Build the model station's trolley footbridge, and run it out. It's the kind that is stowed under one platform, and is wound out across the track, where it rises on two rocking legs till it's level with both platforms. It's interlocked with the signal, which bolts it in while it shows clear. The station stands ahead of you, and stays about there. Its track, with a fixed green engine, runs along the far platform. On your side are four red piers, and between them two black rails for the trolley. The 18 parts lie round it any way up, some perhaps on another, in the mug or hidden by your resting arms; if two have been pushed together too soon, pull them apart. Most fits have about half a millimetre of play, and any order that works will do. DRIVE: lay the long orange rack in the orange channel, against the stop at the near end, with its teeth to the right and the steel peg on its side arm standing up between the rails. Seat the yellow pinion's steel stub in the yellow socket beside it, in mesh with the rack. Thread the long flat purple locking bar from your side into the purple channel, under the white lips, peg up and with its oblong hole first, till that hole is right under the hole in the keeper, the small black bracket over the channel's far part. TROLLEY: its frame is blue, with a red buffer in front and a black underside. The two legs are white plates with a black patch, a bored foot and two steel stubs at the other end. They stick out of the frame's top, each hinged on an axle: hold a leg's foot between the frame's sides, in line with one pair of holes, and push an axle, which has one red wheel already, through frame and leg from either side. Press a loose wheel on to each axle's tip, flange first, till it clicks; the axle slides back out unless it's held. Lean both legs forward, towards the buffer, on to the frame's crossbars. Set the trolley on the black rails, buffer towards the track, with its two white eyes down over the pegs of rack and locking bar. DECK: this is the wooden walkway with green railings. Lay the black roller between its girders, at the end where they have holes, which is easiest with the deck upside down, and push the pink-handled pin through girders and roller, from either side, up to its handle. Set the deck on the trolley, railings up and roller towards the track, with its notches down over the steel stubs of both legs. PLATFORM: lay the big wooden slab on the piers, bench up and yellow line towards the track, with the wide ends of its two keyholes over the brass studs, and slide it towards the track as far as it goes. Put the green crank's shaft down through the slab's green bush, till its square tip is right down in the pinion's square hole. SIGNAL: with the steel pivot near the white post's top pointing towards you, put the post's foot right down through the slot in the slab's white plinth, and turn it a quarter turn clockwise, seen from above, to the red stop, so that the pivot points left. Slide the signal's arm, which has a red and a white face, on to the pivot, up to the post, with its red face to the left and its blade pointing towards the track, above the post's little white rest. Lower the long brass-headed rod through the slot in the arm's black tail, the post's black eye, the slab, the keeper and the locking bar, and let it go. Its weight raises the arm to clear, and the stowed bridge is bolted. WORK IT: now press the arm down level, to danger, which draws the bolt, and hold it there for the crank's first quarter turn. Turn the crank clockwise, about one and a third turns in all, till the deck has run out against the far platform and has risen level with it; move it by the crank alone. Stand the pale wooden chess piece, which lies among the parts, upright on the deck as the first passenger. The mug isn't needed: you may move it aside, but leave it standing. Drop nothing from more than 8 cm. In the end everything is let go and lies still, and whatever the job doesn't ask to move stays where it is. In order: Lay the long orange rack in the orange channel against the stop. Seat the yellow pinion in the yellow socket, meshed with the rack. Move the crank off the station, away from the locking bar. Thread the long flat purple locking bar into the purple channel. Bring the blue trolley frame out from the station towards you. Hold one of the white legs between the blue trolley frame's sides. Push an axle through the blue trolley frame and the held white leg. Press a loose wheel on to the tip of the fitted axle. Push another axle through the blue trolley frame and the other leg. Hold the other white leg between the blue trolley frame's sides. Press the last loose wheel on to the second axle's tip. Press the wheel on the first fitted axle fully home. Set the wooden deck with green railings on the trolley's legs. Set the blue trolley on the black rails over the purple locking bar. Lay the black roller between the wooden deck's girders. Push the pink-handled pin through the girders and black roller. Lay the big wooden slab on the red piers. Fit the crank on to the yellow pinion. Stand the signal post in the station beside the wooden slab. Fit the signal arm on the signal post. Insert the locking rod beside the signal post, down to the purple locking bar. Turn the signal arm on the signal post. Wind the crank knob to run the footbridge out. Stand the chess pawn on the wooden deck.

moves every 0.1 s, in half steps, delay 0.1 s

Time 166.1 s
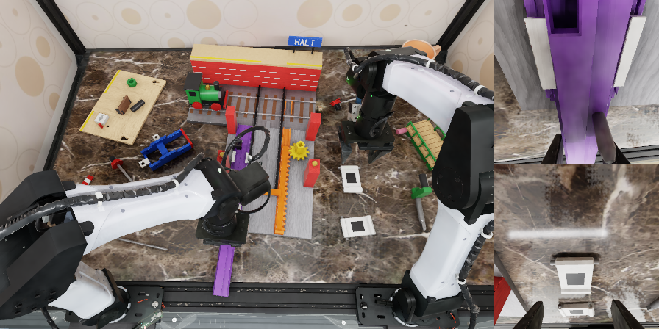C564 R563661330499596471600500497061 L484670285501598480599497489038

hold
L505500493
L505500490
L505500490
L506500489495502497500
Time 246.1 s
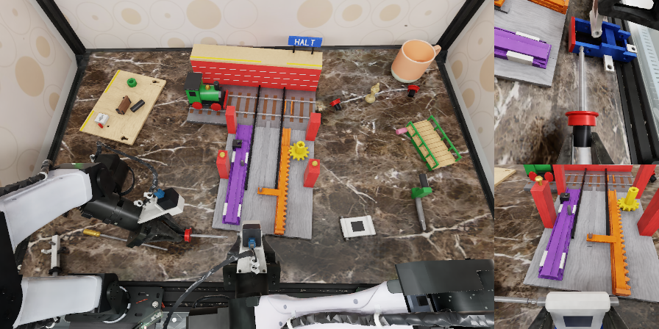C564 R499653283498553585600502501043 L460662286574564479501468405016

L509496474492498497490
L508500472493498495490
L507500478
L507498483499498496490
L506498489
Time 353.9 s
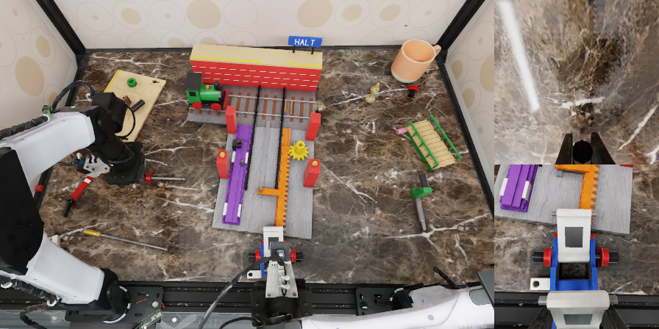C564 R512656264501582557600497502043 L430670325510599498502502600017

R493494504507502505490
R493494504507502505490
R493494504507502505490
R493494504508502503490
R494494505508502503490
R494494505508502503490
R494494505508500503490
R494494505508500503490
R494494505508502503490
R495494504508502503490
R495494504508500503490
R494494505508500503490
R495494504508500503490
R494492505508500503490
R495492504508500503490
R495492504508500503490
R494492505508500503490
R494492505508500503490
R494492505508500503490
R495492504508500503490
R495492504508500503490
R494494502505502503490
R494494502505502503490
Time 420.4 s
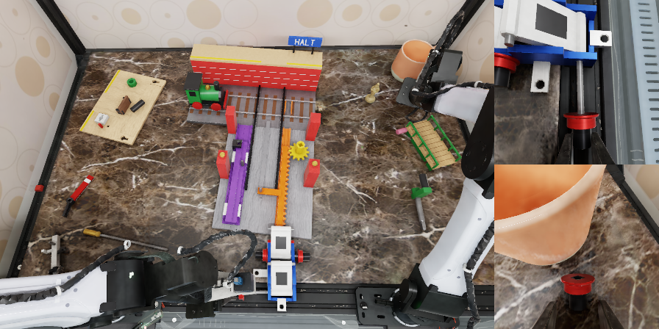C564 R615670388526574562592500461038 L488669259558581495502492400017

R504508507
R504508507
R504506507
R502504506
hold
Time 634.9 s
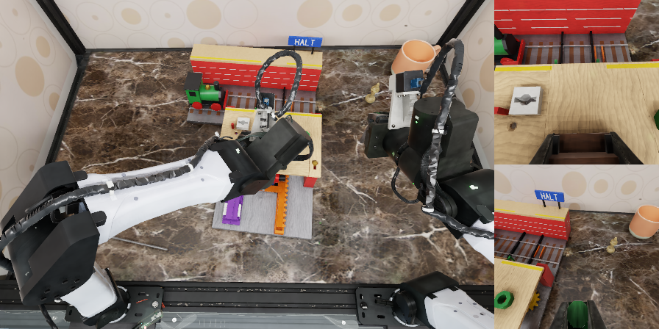C564 R561622336492552585600500509018 L507644338509567574599499488048

L487524469486512517490
L487524469486512517490
L487524469486512517490
L485524473486510515490
L486522478489508512490
L487522482491506511490
L485520486492502509490
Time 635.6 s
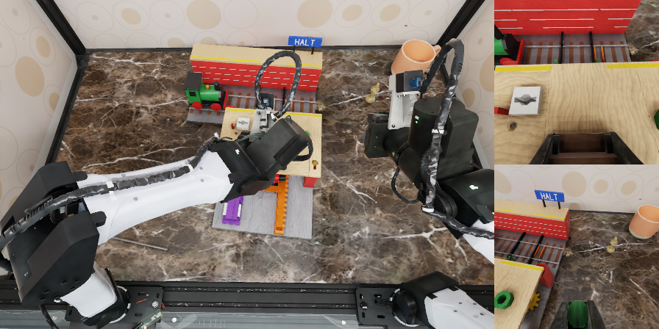C564 R561622336492552585600500509018 L507644338510567574599499488048

L486520491494500508490
L486518496495498507490
L486518499497496505490
L487516503497494503490
L489516502497494503490
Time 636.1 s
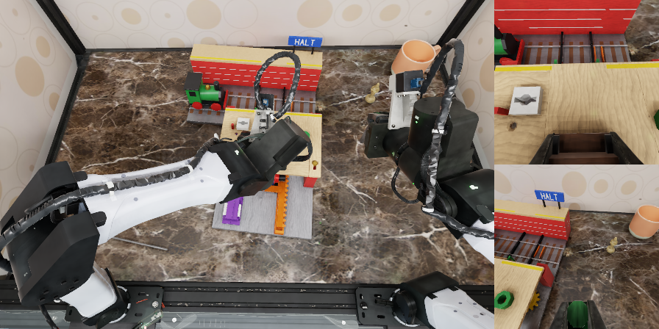C564 R561622336492552585600500509018 L507645338510567574599499488048

L487516503497494503490
L486516502495494504490
L486516502495494504490
L486516502497494505490
L486516502497494505490
L486516502497494505490
L486516502497494505490
L486516502497494505490
L487514503498494504490
L490514504498496504490
L490514504497496503490
L490514504497496503490
L490514504497496503490
L490514504498496504490
L490514504498496504490
L491512502
L490512504
L490514504497496503490
L490512504497496503490
L491512502
L491514502
L491512502
L491512502
L493512501
L490518501497496505490
L489520499497496508490
L486526499498496513490
L484530500496498514490
L483532499496498517490
L482536497494498518490
L482534497495498515490
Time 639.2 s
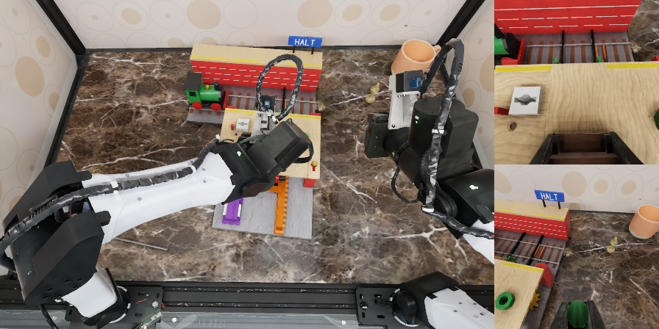C564 R561622336492552585600500509018 L507646338508567574599501488048

L482532497495498515490
L483532499495498515490
L483532499495498515490
L482532497495498515490
L483532499495498515490
L483532499495498515490
L483532499495498515490
L482532497495498515490
L482532497495498515490
L482532497495498515490
L482532497495498515490
L487526501496496511490
L490518504499496508490
L494512505500496506490
L497506508501496502490
L501500510504496499490
L503494513505494496490
L507488515506494492490
L511482519509494489490
L513476521509494486490
L517470522512494484490
L519464525513492481490
L524458527514492477490
L526452533516492476490
L529446536517492474490
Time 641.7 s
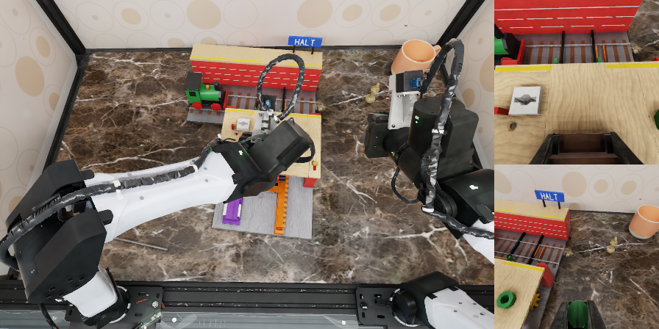C564 R561622336492552585600500509018 L507646338508567574599501489048

L530446535519492473490
L523448538519492476490
L514448541519490479490
L513448542519488479490
L520446544520490477490
L525444544520492474490
L522442553520490474490
L519442558522488476490
L519440558523488475490
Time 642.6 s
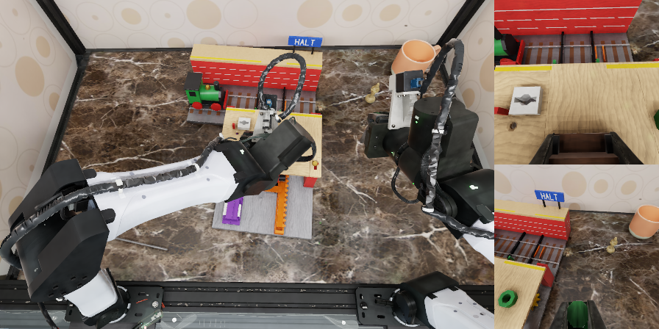C564 R561622336492552585600500509018 L508645339507567574599501489048

L518436564525488473490
L518430569528486471490
L516428571529484472490
L516424573530484471490
L516426573530484471490
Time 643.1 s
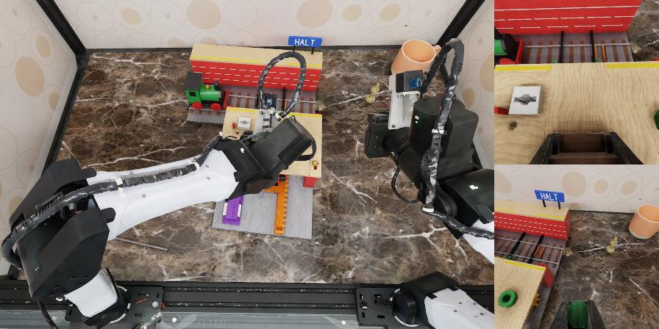C564 R561622336492552585600500509018 L508645339508567574599501488048

L515426572530484471490
L515426572530484471490
L515426572530484471490
L515426572530484471490
L515426572530484471490
L515426572530484471490
L515426572530484471490
L515426572530484471490
L515426572530484471490
L514426568529482469490
L510428563525482468490
L503430564525482471490
L496434562525480473490
L487436561523478478490
L481440561523478480490
L479440561524478482490
L476444561522478483490
L473446560521478484490
L478442564522478483490
L485438568523478480490
L491434572524480476490
L495432573526480475490
L498432574526480475490
L499428578527480474490
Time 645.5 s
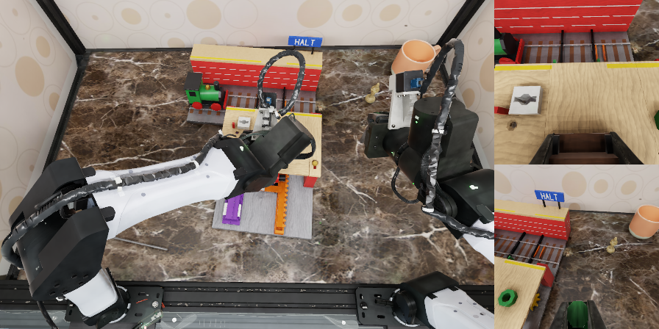C564 R561622336492552585600500509018 L507645339508568573599501488048

L501422584530480471490
L501420587532480470490
L499416591532478470490
L501416589533478471490
L501416589533478471490
L501416589535478470490
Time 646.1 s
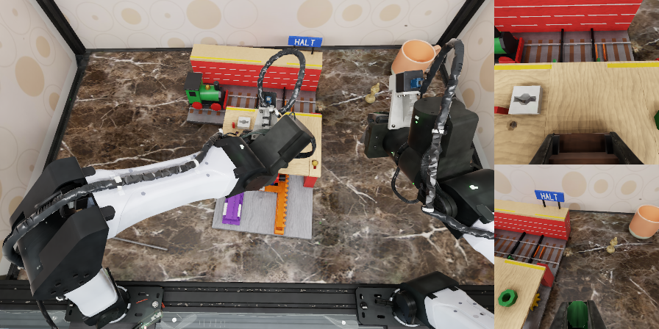C564 R561622336492552585600500509018 L507646339508569572599501489048

L501416589535478470490
L501416589535478470490
L501416589535478470490
L501416589535478470490
L501416589535478470490
L501416589535478470490
L501416589535478470490
L497416588533476468490
L494414585534474466490
L489420581532474470490
L483426578530474474490
L478430575527474476490
L472436572527474479490
L467442569525474483490
L463444567524474485490
L459450565522472489490
L452454563520472493490
L446460560519472494490
L443462560519472497490
L446462557519472497490
L446462557519472497490
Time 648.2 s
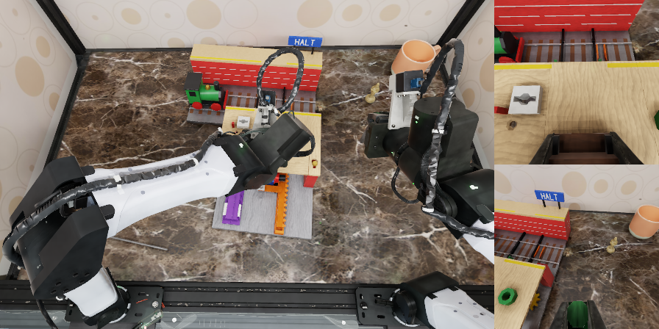C564 R561622336492552585600500509018 L507646340508569572599501489048

L449458563520472496490
L451452569523470493490
L451452569523470493490
L454446572523470490490
L456442575526472488490
L461438577528472486490
L464434581528472484490
L470430584530472482490
L470430584531472481490
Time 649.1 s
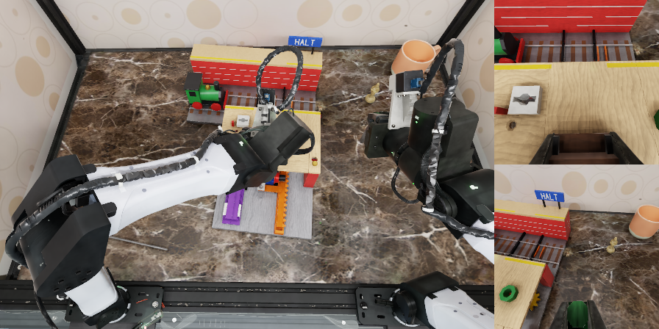C564 R561622336492552585600500509018 L507646341507569572599500489048

L471426583533472480490
L473420587533472477490
L473420587533472477490
L473420587533472477490
L473422587533472477490
L473422585533470477490
L473422585533470477490
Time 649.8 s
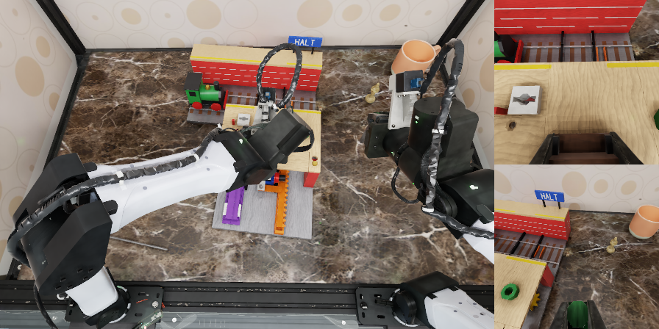C564 R561622336492552585600500509018 L507646342508569572599500489048

L471422586533470477490
L471422586533470477490
L473422585533470477490
L473422585533470477490
L471422586533470477490
L477436571528474481490
L482448555522480486490
L486462542516486488490
L490476528510490494490
L493486517506494495490
L495494507503498497490
L494496508502496499516
L495496507502496499516
L497494508503496497515
L501488513505496493500
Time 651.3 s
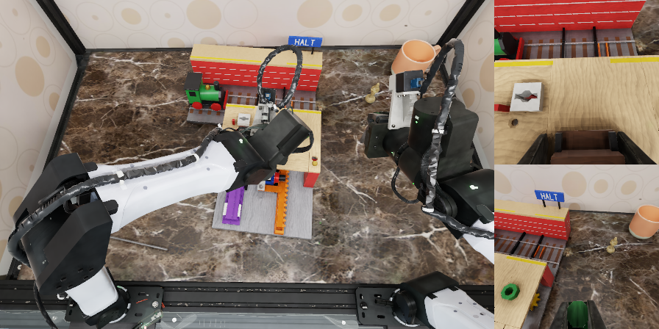C564 R561622336492552585600500509018 L507646341507570571599502488063

L501482504505496493500
L500476497505496493500
L498460483505496493500
L495444476505496493500
L492424472505496493500
L493408477505496490500
L471406506508490491491
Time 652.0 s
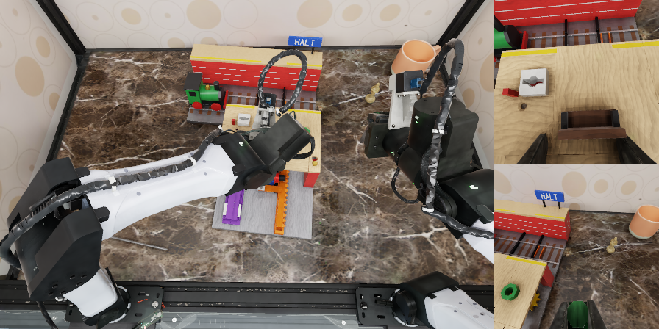C564 R561622336492552585600500509018 L504645335503574567599509486063

L454408532508484491491
L437426547508482493488
L424444556505482496492
L422454557503484497500
L453450543506490492500
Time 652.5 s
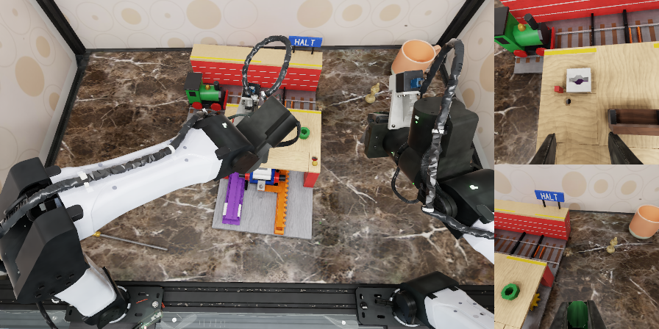C564 R561622336492552585600500509018 L491642339491578562598517492047

L452452542509490492493
L451452538506492492493
L439454542505490493500
L453454538508490491500
R490496504 L449456533508490491492
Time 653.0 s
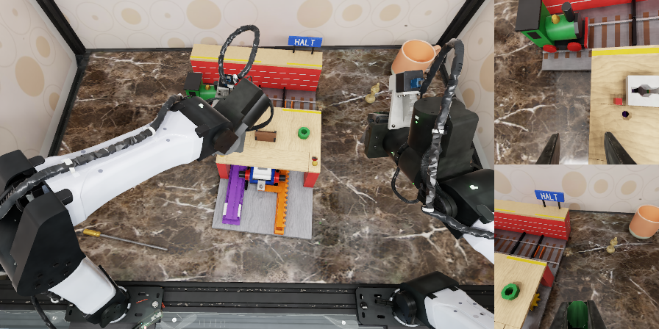C564 R561622336492552585600500509018 L476643344481581556597525497041

R479490510 L447458530506490492492
R473486515 L433460532503490495500
R479482513 L447460530508490493500
R466472516503504500490 L446462526506490492495
R452468521503506500490 L445464522505492493495
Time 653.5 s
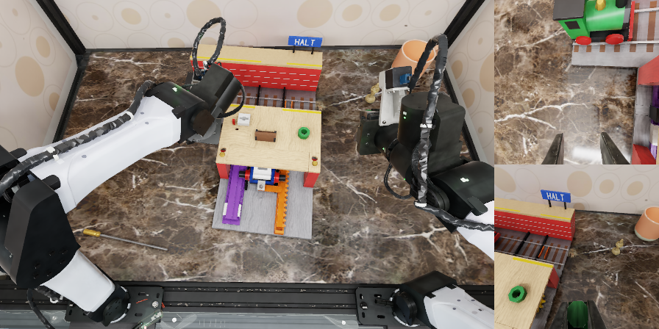C564 R557621338492552585599499510018 L463644346473584548595530500031

R433462526504506502490 L429466522503490495500
R456472520503508500490 L445464522508490493500
R459476514503510500490 L442466516505490493500
R452476512503510500490 L441468511503490495500
R434474515504510502490 L426470509500488494500
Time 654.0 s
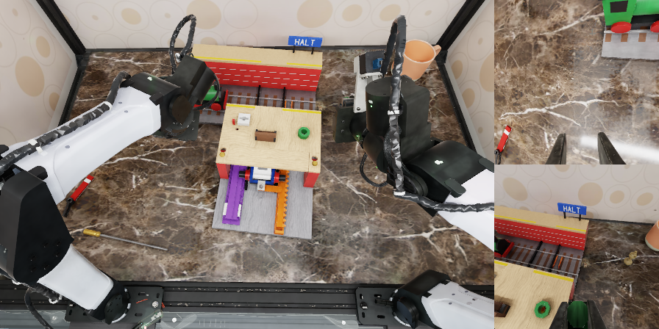C564 R543615342491550586599499511018 L450645346468587538594534501028

R452480512504508502490 L441468514506490495500
R470488508503510500490 L443468507505490493500
R476492505503510500490 L442470503503490495500
R464490507506510500490 L426472498500488494500
R471492504503508500490 L440472504505490493500
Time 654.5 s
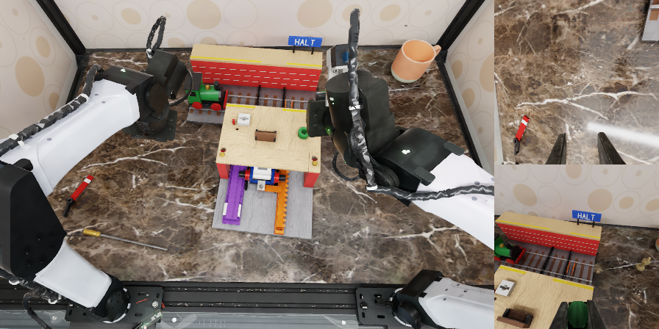C564 R532614344491549587599499511018 L435646344463589526593537504028

R488496505504508502490 L441474499505490493500
R502496506504508502490 L442478494502490493500
R502498506504508502490 L430480489500488494500
R501500504504506502490 L445476498506490495500
L447482491505490493500
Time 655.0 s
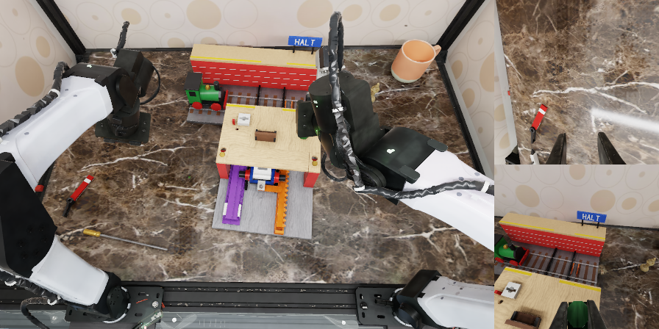C564 R530614344492548587600499509018 L421647339461591513592538506028

L446484486503490492500
R501504502 L433490481501488492500
R503506500 L447486491506488495500
R503508500 L451488487505490493500
R503508500 L450490479503490492500
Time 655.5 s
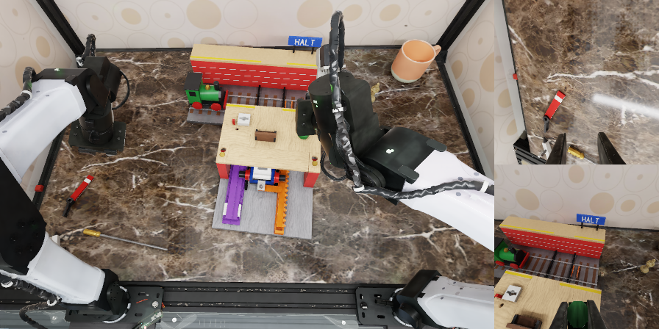C564 R530613344493547588600499509018 L410650333463593501593537507028

R502508499 L440494470501488492500
R502508499 L449488481506488495500
R502510499 L455488478505488493500
R502508499 L455490476503488492500
R502508499 L447494464501486489500
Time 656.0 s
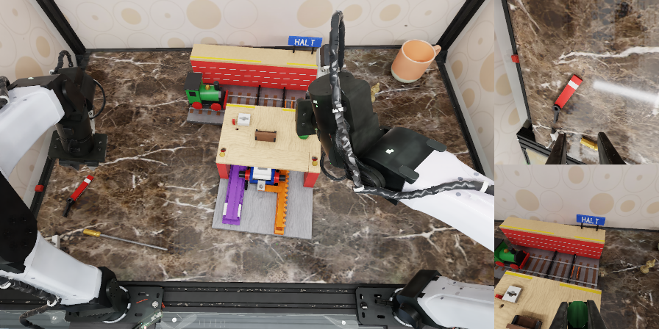C564 R530613344493547588600500509018 L401653324468594488594533509028

R502510499 L455492473505486493500
R502510499 L461492467503488492500
R503510500 L463494463505488490500
R503508500 L458496452502486487500
R502510499 L463492466506486492500
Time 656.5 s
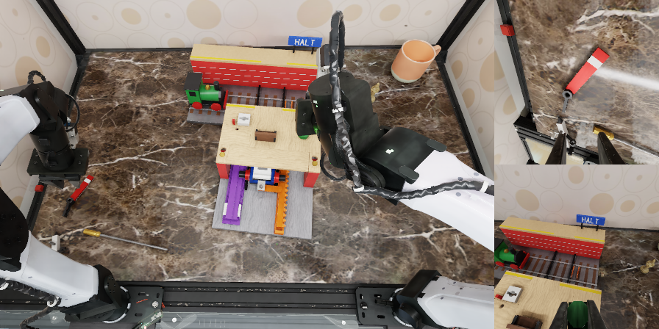C564 R530613344493547588600500509018 L392656312477594476595527514028

R502510499 L470492465505488490500
R503510500 L472494461504488489500
R503510500 L472496453504486486500
R502510499 L472494458505484490500
R502510499 L481496469508488493500
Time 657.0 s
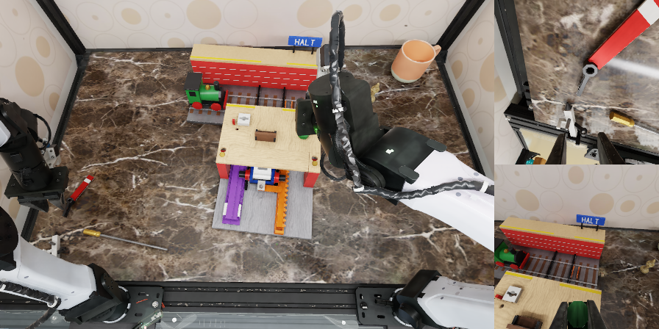C564 R530613344493547588600500509018 L386658300490594466596518521028

R502510499 L486498481510492496500
R502510499 L486498483510492496500
R502510499 L485496489513490499500
R502510499 L485496495513492502500
R503508500 L487496498513492502500
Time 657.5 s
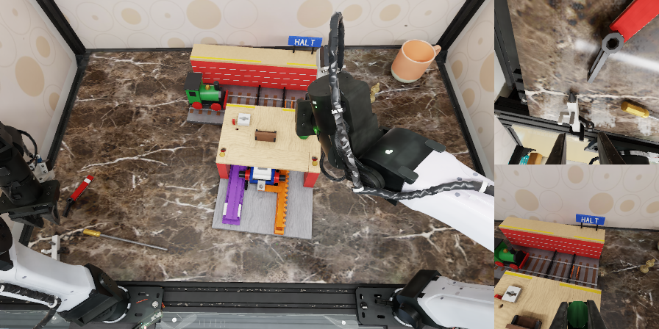C564 R530614344493547588600499508018 L385660293497593463597512523028

L485494505514492504500
L485496507514492507500
L487502509514492507500
L487504509515494508500
L485500513516494510500
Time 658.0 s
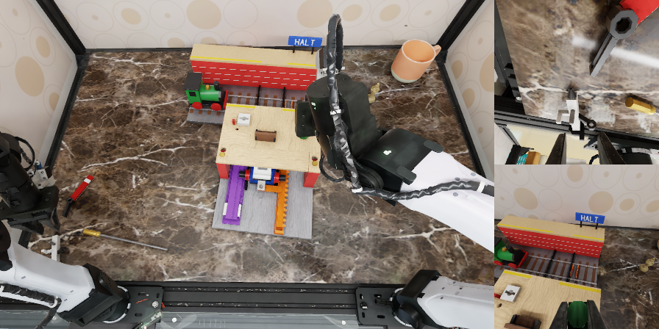C564 R530614344493547588600499508018 L386661290500592461597510524028

L482496519516494510500
L483492523518494511500
L481492524518492511500
L483492523518492511500
L481490521518492511500
L481490521518492511500
L481490521518492511500
L483490523518492511500
L483490523518492511500
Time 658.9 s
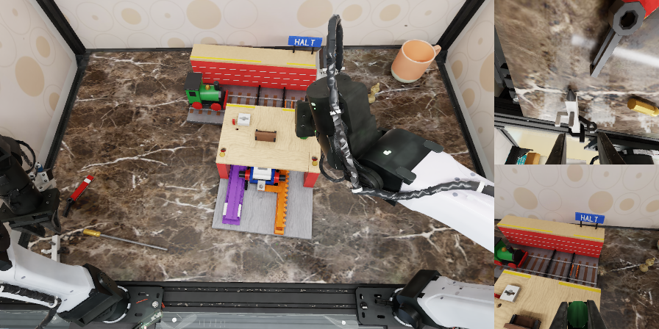C564 R530614344494547588600499508018 L385662290500593462597510524028

L484492519514494509500
L488494516512494508500
L488494516511494506500
L489494515511494506500
L489494515511494506500
L489494515509494508500
L488494513509494508500
L488494513509494508500
L489494515511494506500
L489494515511494506500
L489494515511494506500
L489494515509494508500
L489494515509494508500
L488494513509496508500
L489494512509496508500
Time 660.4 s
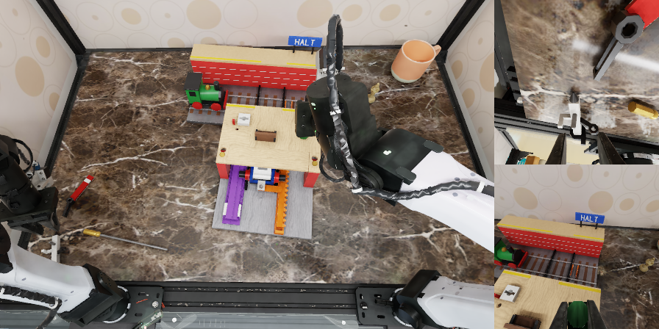C564 R530614344494547588600499508018 L385662291499593464596511524028

L489494512508496506500
L491494511508496506500
L492494509507496505500
L492494509507496505500
R499504498 L491500508508494506500
R497506497 L490504504508494506500
R497508497 L490506504508494506500
R497508497 L491508502508494506500
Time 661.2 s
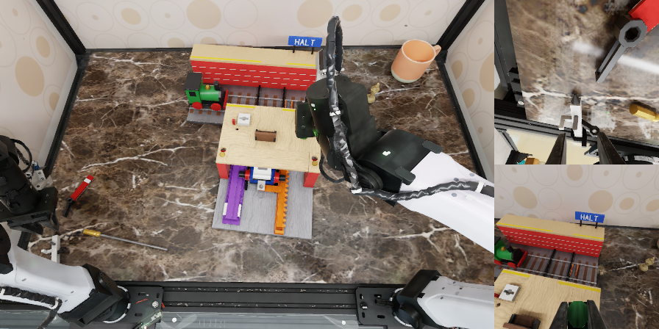C564 R531615344494548588600499508018 L384662290498594465596511526028

R497508497 L490510504509494508500
R495506497500500503490 L490508504509494508500
R495506497 L488508505509494508500
R495506497 L485510505509494508500
R496508498 L487508506509496508500
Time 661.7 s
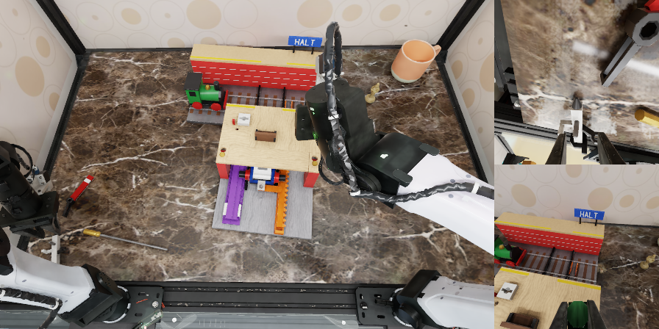C564 R531617344494548588600499507018 L384665289498594466595512527028

R496510498 L488510505508496506500
R494508500 L490512506508498506500
R494506500 L490510506508498506500
R494508500 L491512505507498505500
R494508500 L490512506507498505500
